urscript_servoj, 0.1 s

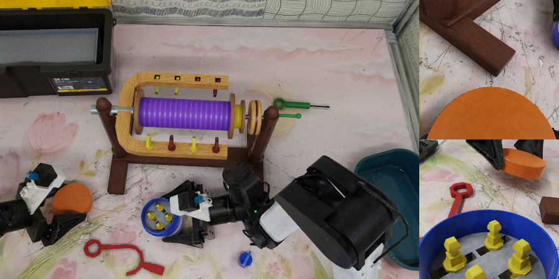R joints 39 117 31 57 -53 -26, 205 37 27, -9 95 -29, 99 10 3, 78. L joints 18 79 24 -20 53 61, 234 236 40, 39 -73 -57, -81 -57 17, 78. Camera -3 -11 843, 43 -4 -90, -1 -100 4
servoj([0.6777, 2.0393, 0.5463, 1.0015, -0.9169, -0.4468]) # right
rq_move(30) # right
servoj([0.3061, 1.3781, 0.4104, -0.3509, 0.9169, 1.0639]) # left
rq_move(29) # left

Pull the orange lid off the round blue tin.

servoj([0.6816, 2.0419, 0.5450, 0.9768, -0.9190, -0.4432]) # right
rq_move(149) # right
servoj([0.3388, 1.4074, 0.4548, -0.2512, 0.9446, 1.1315]) # left
rq_move(149) # left
